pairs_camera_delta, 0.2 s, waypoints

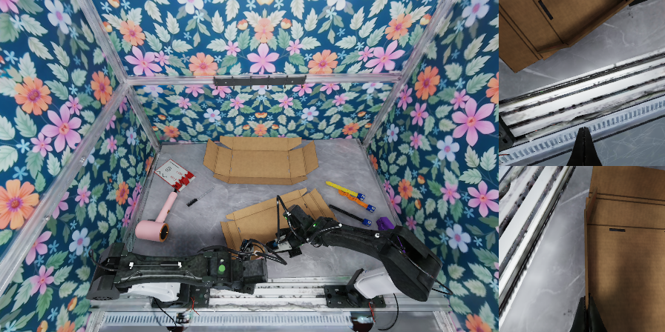R 98 326 835, -62 60 52, -35 -79 50, 4. L -13 379 718, 24 53 81, 95 6 -32, 0. Camera 910, -2 -61 -79

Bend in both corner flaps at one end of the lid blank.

R: position x=+16 y=+14 z=-7 rotation rx=-4.2 ry=-2.4 rz=-6.4 grip=-4 | L: position x=-3 y=-4 z=+4 rotation rx=+2.0 ry=-0.6 rz=-0.7
